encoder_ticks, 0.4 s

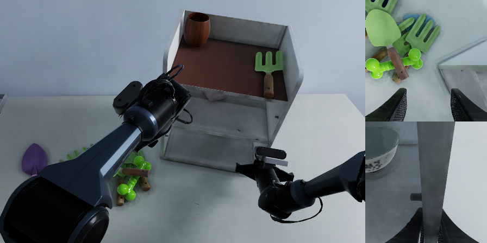R joints 48 114 -39 73 -56 -22, 364 -161 68, 87 -23 -43, -26 -97 1, 11. L joints -34 90 -79 20 67 -90, 341 176 232, 42 14 -90, 74 -62 25, 46. Camera -111 182 728, 70 -12 -71, -9 -99 8
2589,3347,1606,2879,1412,1803,11,1665,3074,1151,2278,2807,1021,46

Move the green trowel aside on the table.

2588,3347,1606,2878,1412,1804,0,1800,3203,1181,2200,2800,966,46
